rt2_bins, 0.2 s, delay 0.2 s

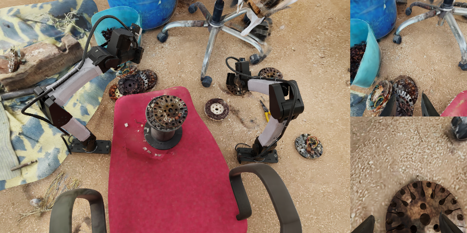R 433 -333 69, 67 -4 -74, -5 -100 1, 74. L 369 174 335, 78 -28 -56, -37 -93 -5, 29. Camera -294 -22 1043, 43 2 -90, 5 -100 0

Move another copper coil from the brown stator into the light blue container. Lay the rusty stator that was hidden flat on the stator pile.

0 128 128 125 128 129 128 46 89 105 135 132 133 111 175
